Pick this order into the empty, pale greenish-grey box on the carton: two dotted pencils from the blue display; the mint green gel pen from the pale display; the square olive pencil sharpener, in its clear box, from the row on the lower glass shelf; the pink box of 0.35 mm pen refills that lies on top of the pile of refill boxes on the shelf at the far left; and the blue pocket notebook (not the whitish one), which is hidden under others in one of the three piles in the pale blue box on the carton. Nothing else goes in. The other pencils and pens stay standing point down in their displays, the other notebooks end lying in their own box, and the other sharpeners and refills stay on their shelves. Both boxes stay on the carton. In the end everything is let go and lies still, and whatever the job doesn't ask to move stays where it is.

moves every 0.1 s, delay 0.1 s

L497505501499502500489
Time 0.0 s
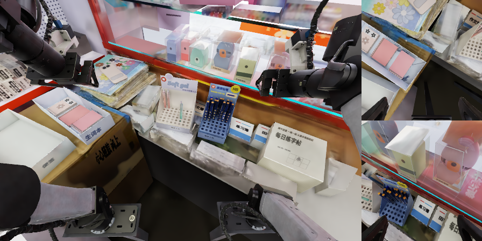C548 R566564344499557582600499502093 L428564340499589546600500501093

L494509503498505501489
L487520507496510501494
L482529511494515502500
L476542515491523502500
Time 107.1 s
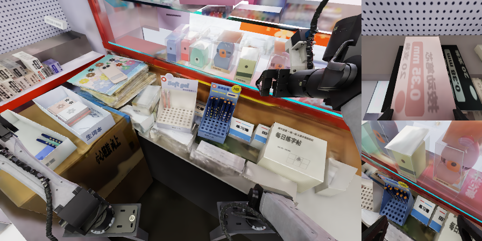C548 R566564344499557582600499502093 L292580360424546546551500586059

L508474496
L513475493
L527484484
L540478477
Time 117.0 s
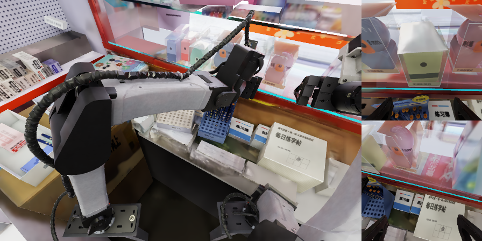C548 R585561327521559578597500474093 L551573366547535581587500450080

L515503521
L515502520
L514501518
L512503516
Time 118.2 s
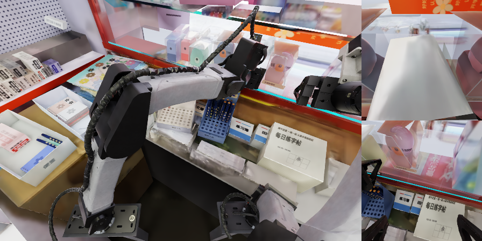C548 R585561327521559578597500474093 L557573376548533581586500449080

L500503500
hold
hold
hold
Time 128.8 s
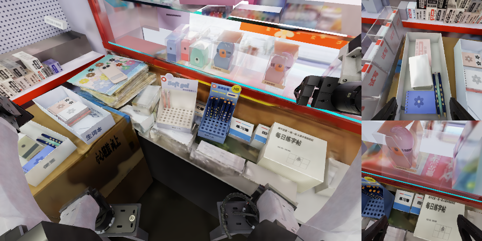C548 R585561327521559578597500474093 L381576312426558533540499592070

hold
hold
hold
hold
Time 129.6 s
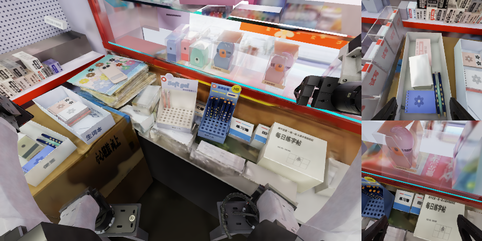C548 R585561327521559578597500474093 L381576312426558533540499592070

hold
hold
hold
hold
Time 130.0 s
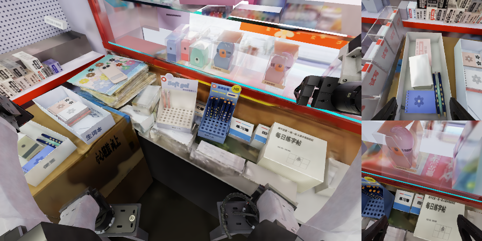C548 R585561327521559578597500474093 L381576312426558533540499592070

done
